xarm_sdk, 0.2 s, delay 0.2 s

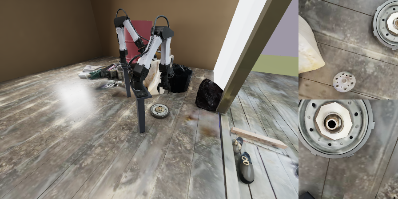R 269 -179 287, 9 5 -99, 83 -55 5, 75. L 246 136 437, 35 -21 -91, -51 -86 1, 60. Camera -146 -899 789, 29 76 -58, 94 -35 0
right.set_servo_cartesian([269.1, -179.2, 286.7, 177.4, -5.2, 56.6])
right.set_gripper_position(697)
left.set_servo_cartesian([246.5, 135.5, 436.6, 179.5, -24.2, -30.3])
left.set_gripper_position(558)

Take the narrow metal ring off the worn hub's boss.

right.set_servo_cartesian([274.5, -156.7, 233.7, 177.6, -4.0, 63.2])
left.set_servo_cartesian([238.6, 122.5, 392.4, 180.0, -23.0, -35.0])
left.set_gripper_position(556)
